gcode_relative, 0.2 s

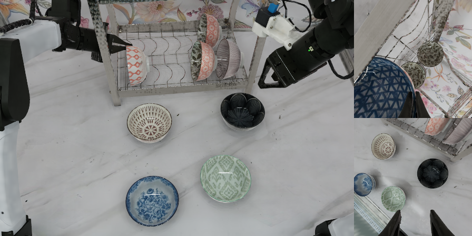R 295 -194 250, 22 38 -90, 59 -78 -19, 40. L 539 125 125, 34 -80 -49, 65 -18 74, 6. Camera -123 -3 708, 58 -1 -81, -1 -100 0

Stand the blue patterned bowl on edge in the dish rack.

T2 G91 G1 X0.0 Y0.0 Z0.0 A0.1 B0.4 C-0.1 S0.0
